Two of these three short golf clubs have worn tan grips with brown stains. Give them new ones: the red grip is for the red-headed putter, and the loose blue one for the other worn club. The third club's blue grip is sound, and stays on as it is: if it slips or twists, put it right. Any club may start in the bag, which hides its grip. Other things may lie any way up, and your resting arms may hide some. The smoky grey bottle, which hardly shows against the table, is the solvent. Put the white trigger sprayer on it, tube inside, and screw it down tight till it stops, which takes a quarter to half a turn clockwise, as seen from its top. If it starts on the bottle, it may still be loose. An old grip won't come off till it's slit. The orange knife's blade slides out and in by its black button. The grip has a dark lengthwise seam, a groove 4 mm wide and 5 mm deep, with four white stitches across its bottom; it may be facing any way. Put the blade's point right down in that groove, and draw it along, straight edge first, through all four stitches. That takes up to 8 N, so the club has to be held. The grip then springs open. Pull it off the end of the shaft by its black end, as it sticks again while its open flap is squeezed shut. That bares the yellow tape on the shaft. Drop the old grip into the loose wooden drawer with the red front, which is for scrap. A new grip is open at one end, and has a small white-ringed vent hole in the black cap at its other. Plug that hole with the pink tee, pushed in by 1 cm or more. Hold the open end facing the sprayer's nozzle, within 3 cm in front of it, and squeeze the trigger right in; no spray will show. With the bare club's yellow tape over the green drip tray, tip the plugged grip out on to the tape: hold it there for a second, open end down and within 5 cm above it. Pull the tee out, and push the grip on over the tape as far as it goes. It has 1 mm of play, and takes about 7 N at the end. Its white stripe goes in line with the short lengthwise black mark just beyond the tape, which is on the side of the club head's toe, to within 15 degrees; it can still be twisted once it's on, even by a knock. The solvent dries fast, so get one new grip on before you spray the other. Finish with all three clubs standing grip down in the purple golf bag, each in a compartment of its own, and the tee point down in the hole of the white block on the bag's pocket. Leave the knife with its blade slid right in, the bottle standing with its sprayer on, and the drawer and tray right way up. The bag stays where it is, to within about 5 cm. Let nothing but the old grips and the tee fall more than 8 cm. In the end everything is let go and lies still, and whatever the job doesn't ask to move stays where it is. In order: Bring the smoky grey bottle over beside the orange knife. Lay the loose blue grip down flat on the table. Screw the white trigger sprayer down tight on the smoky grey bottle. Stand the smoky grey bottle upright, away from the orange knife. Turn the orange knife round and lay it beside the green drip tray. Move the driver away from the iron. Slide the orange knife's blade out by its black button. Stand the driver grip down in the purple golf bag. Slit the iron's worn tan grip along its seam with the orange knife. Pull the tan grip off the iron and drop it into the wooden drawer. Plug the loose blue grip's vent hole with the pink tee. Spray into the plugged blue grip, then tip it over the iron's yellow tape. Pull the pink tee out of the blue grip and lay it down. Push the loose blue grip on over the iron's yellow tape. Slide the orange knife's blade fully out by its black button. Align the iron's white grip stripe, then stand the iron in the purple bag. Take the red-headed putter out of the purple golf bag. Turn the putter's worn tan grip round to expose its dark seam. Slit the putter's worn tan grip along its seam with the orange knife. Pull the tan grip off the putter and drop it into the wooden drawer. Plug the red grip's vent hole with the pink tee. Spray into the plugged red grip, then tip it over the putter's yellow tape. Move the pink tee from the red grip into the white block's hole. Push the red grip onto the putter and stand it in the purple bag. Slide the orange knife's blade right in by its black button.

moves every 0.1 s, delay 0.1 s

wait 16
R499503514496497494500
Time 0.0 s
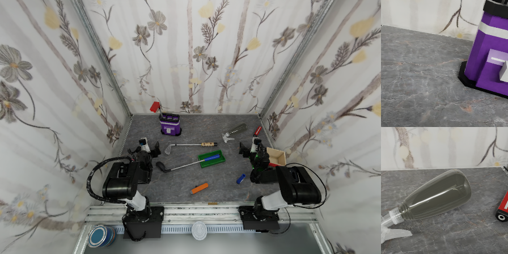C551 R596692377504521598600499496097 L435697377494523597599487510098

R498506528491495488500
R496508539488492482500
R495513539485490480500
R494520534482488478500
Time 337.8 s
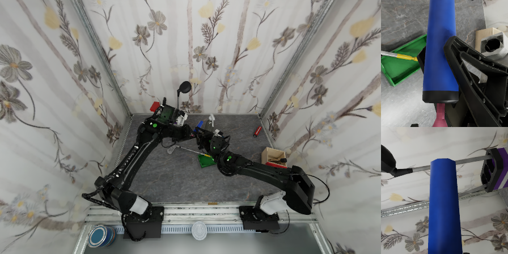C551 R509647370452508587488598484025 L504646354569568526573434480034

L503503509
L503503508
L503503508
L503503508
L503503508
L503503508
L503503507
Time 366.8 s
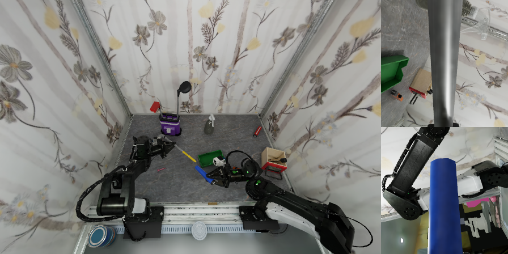C551 R519660309400500493502597476025 L479680365584522549502407538011

L500485494510503500490
L500485493510503500490
L500486493510503500490
L500486493510503500490
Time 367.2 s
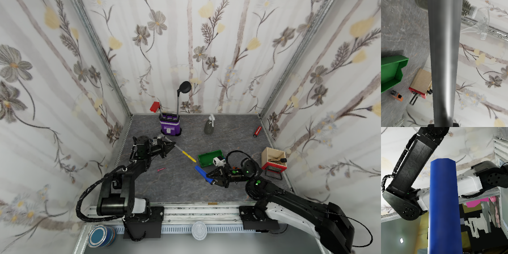C551 R519660309400500493502597475025 L479679365584522549502407537011

L500486493510503500490
L500486493510503500490
L500486493510503500490
L500486495509503500490
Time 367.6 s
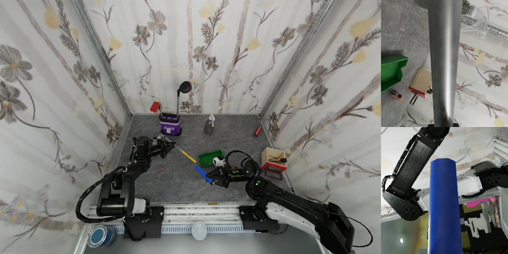C551 R519660309400500493502597475025 L479678364585520549502406535011

L500490497507503501490
L500495499505502501490
L500498500
L499498500
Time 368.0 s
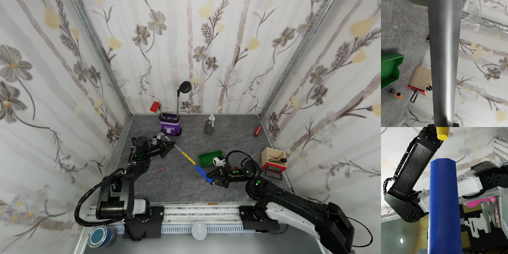C551 R519660309400500493502597475025 L479676363586518548503405530011

L499498500
hold
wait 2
R499501503499501499490
R498501506
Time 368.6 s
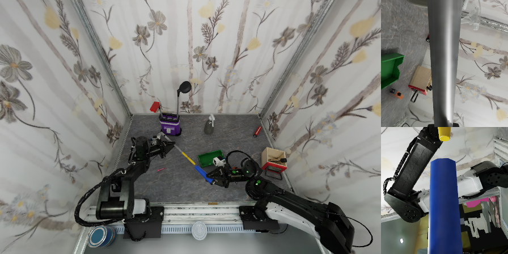C551 R519660309400500493502597475025 L479676363586518548503405530011

R496501508498502498490
R495498509498502498490
R496494508
R497491506
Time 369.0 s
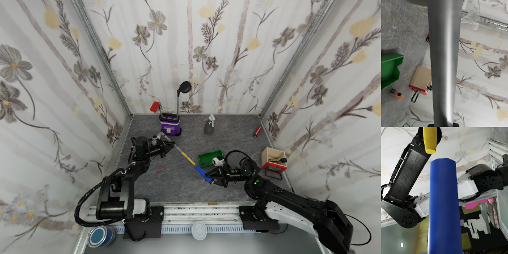C551 R518663311400503494505596472025 L479676363586518548503404529011

R498491504
R498492502
R498492502
R498492502
R498492502
R498492502
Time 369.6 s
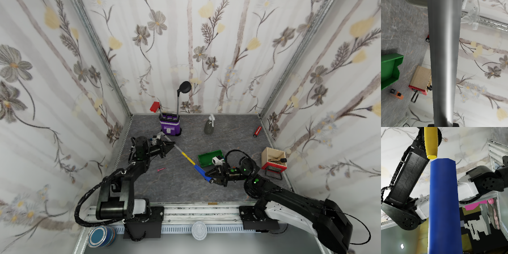C551 R518662312400503494505596472025 L479676363586518548503404529011

R498492502
R499495501
hold
hold
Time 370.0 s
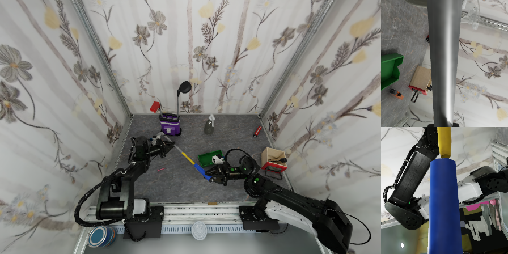C551 R517660312400503495504596473025 L479676363586518548503404529011

hold
hold
hold
hold
